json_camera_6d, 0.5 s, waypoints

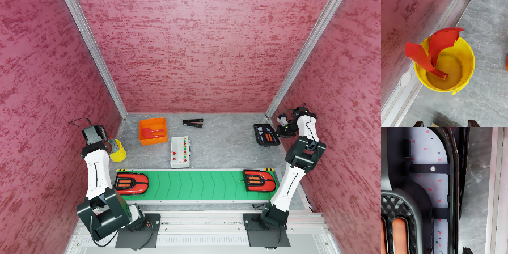R 560 58 988, -13 42 90, 99 8 10, 23. L -422 108 797, -31 10 94, 86 -39 33, 36. Camera 892, 1 -64 -77
{"right": {"position": [0.560, 0.058, 0.988], "rotation": [0.026, -0.903, 0.428, 0.992, 0.078, 0.103], "gripper": 0.023}, "left": {"position": [-0.422, 0.108, 0.797], "rotation": [-0.397, -0.917, -0.039, 0.863, -0.387, 0.325], "gripper": 0.036}}

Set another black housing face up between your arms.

{"right": {"position": [0.562, 0.060, 1.003], "rotation": [0.029, -0.906, 0.423, 0.993, 0.073, 0.089], "gripper": 0.012}, "left": {"position": [-0.422, 0.109, 0.797], "rotation": [-0.394, -0.918, -0.039, 0.865, -0.384, 0.323], "gripper": 0.034}}
